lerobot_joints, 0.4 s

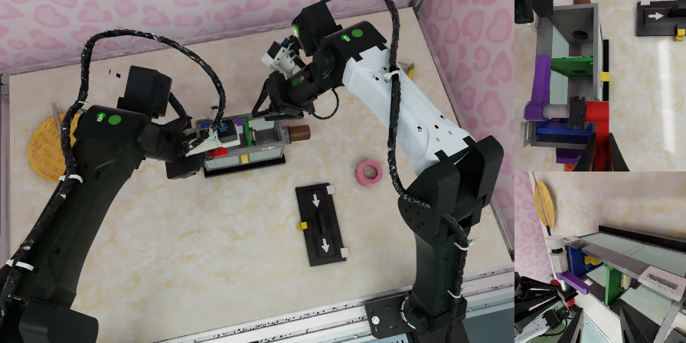R joints 15 130 120 -67 -42 20, 443 -72 158, -1 70 -72, 0 -72 -70, 34. L joints -24 116 102 -60 27 65, 384 52 149, 3 -50 -86, -100 2 -5, 11. Camera 156 3 767, 27 -6 -96, -21 -98 0
{"right_j1.pos": 15.2, "right_j2.pos": 129.5, "right_j3.pos": 120.4, "right_j4.pos": -67.2, "right_j5.pos": -42.3, "right_j6.pos": 19.6, "right_grip.pos": 36, "left_j1.pos": -23.6, "left_j2.pos": 116.2, "left_j3.pos": 102.3, "left_j4.pos": -59.9, "left_j5.pos": 26.8, "left_j6.pos": 64.6, "left_grip.pos": 11}

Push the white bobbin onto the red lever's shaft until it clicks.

{"right_j1.pos": 15.2, "right_j2.pos": 129.5, "right_j3.pos": 120.4, "right_j4.pos": -67.2, "right_j5.pos": -42.3, "right_j6.pos": 19.5, "right_grip.pos": 35, "left_j1.pos": -23.5, "left_j2.pos": 116.4, "left_j3.pos": 102.4, "left_j4.pos": -62.4, "left_j5.pos": 27.3, "left_j6.pos": 64.5, "left_grip.pos": 0}
